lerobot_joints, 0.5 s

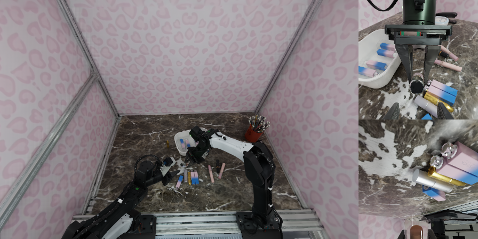R joints 37 116 90 -56 -36 100, 266 26 99, -28 53 -80, -87 -49 -2, 23. L joints -28 53 15 16 29 13, 223 93 148, 48 -81 -34, -86 -50 -1, 42. Camera -90 77 893, 66 -1 -75, -2 -100 -1
{"right_j1.pos": 37.5, "right_j2.pos": 115.8, "right_j3.pos": 89.6, "right_j4.pos": -55.9, "right_j5.pos": -36.2, "right_j6.pos": 100.2, "right_grip.pos": 25, "left_j1.pos": -28.2, "left_j2.pos": 53.2, "left_j3.pos": 14.8, "left_j4.pos": 15.8, "left_j5.pos": 29.4, "left_j6.pos": 13.0, "left_grip.pos": 45}

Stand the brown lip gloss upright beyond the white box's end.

{"right_j1.pos": 38.4, "right_j2.pos": 115.5, "right_j3.pos": 89.6, "right_j4.pos": -56.0, "right_j5.pos": -38.5, "right_j6.pos": 100.8, "right_grip.pos": 20, "left_j1.pos": -28.3, "left_j2.pos": 53.6, "left_j3.pos": 14.7, "left_j4.pos": 15.9, "left_j5.pos": 29.5, "left_j6.pos": 12.7, "left_grip.pos": 45}
